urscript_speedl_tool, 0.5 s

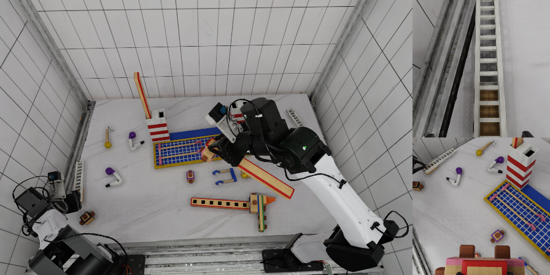R 25 559 348, -68 63 37, 54 10 83, 31. L -503 865 311, -20 76 63, 97 4 26, 60. Camera 933, 0 83 55, 100 0 0

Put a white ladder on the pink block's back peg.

speedl(in_tool([0.000, 0.000, 0.000, -0.01, 0.01, -0.01]), a=5) # right
rq_move(255) # right
speedl(in_tool([-0.001, 0.000, 0.000, 0.00, -0.01, -0.01]), a=5) # left
rq_move(94) # left
